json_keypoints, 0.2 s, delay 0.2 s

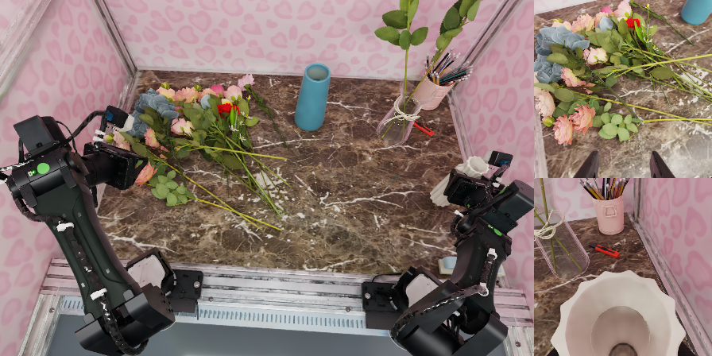R 274 -441 167, 89 -17 -43, -21 -98 -4, 59. L 210 333 278, 65 -25 -72, -34 -94 1, 41. Camera -122 28 871, 46 3 -89, 6 -100 0
{"right": {"points": [167.9, -420.5, 218.9, 282.3, -402.0, 168.5, 266.0, -479.2, 165.1]}, "left": {"points": [131.8, 363.0, 364.7, 199.4, 304.8, 278.8, 220.2, 361.9, 278.0]}}

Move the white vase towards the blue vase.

{"right": {"points": [168.8, -422.5, 226.7, 280.7, -427.3, 179.9, 272.7, -463.7, 179.3]}, "left": {"points": [131.8, 363.0, 364.8, 199.4, 304.9, 279.0, 220.1, 361.8, 278.2]}}
